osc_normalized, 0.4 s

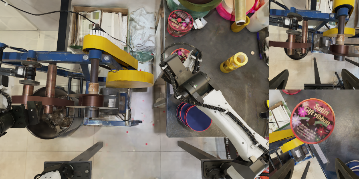R 398 -121 115, 41 -11 -91, -48 -87 -11, 71. L 272 395 253, 43 -2 -90, 3 -100 3, 94. Camera 233 53 843, 14 0 -99, -1 -100 0

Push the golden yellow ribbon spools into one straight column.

[0.037, 0.194, -0.248, 0.019, 0.041, -0.209, -0.48, 0.000, 0.000, 0.000, 0.000, 0.000, 0.000, -1.00]
